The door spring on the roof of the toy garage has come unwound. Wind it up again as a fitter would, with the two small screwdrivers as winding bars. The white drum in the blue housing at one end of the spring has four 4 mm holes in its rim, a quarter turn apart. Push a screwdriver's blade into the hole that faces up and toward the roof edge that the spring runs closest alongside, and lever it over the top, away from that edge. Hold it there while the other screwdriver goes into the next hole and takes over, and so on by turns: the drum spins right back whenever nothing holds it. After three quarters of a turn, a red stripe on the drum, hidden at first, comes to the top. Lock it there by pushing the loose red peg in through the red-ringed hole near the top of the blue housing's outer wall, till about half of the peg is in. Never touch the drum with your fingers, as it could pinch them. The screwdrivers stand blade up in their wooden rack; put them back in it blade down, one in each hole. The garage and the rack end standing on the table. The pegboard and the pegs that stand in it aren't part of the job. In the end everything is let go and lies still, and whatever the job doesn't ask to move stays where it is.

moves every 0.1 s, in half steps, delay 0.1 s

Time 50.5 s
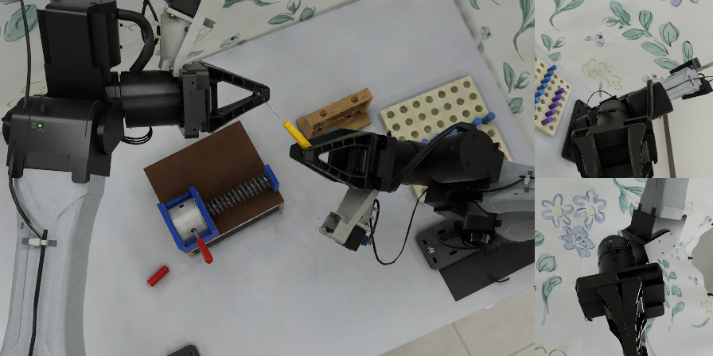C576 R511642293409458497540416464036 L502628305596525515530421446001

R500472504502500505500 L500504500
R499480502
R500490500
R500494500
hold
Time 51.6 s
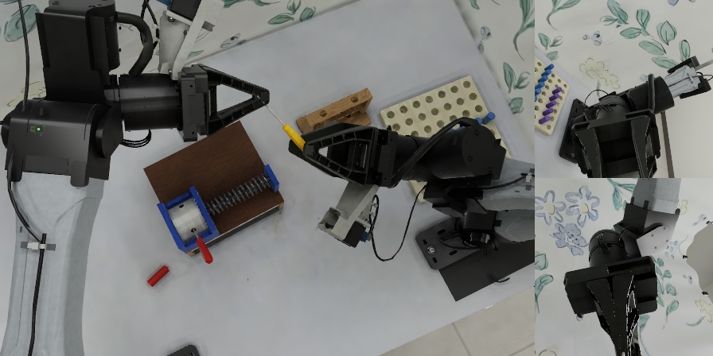C576 R511639295410456497541417463036 L502628304596525515529421446001

R507500499
R503504497
R503506499
R503506499
R503506499
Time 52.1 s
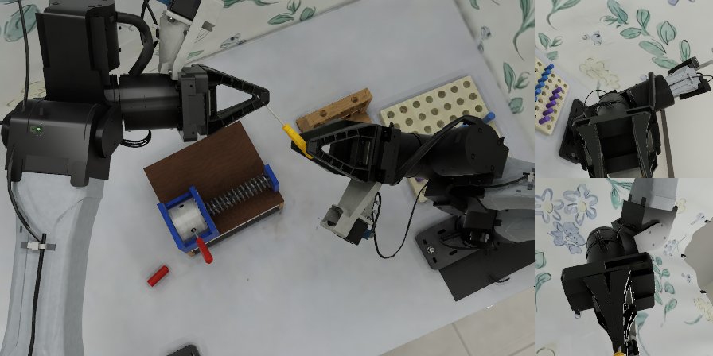C576 R511638295410456496542417463036 L502628304596525515529421446001

R503506499
R503506499
R503506499
R503506499
R502508501
R500508500
R500506500
hold
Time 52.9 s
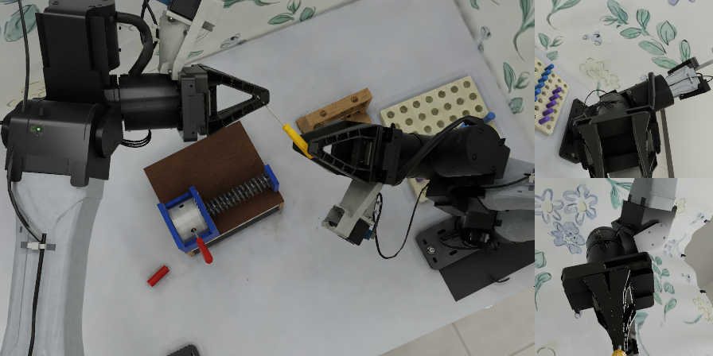C576 R512638295410456496542417463036 L502628304596525515529421446001

hold
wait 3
R500500500500500500464
R500500500500500500464
R500500500500500500487
R500500500500500500494
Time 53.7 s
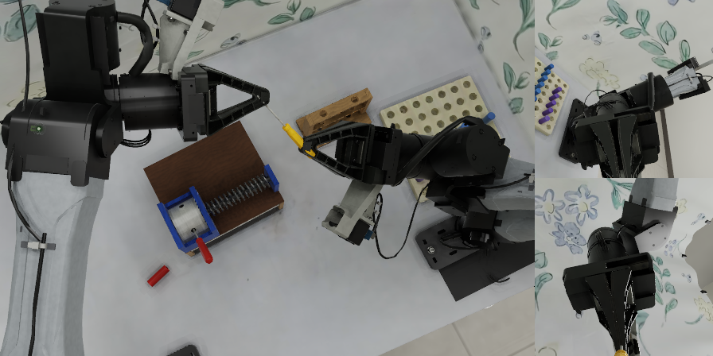C576 R512639295410456497542417463006 L502628304596525515529421446001

R500500500500500500494
R500500500500500500494
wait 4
L500500500500500500528
L500500500500500500528
L500500500500500500517
hold
hold
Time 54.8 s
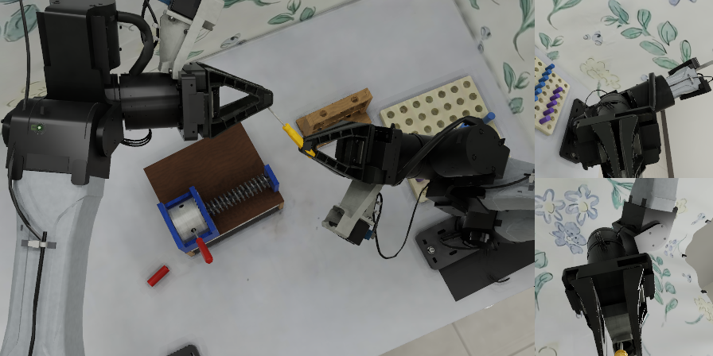C576 R512639295410456497542417463006 L502629304596525515529421447028

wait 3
R507506505494502500494 L494492504
R514514512487502499494 L488488508
R516520528470506500494 L479490509510500506500
R516524546452508500494 L474494505522500514500
R503538514435508495494 L478512486545502527500
R492550477424504490494 L482530471561502540500
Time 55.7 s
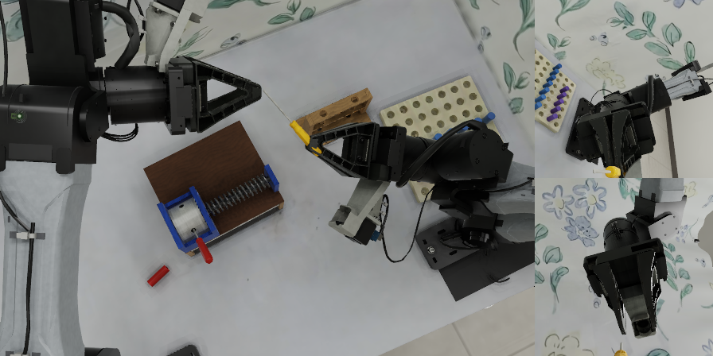C576 R514644297409459506539410479006 L498627306594529518534426443028

R477560445419504482494 L481550451565506553500
R473562445417512474494 L480554433568510561500
R473560456418518473494 L479564426566518566500
R473544467417524474494 L478576424562522569500
R476530469428524481494 L475586425556528573505
